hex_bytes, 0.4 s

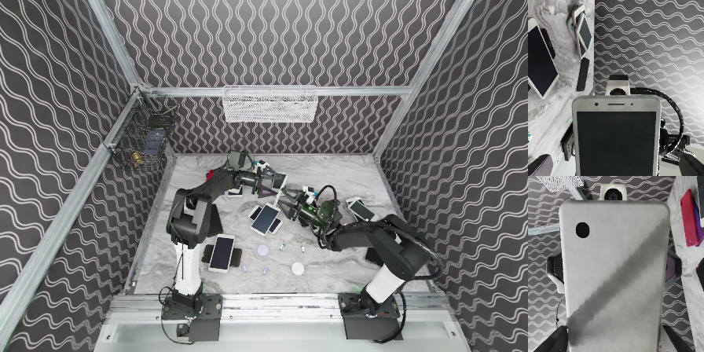R 68 694 451, -81 -6 58, -16 98 -12, 65. L 49 696 505, 97 18 -14, 20 -97 11, 89. Camera 900, 0 78 62, 100 0 0

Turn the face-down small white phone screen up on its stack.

800800800800800800BBF7DE80788580D7AB80C001
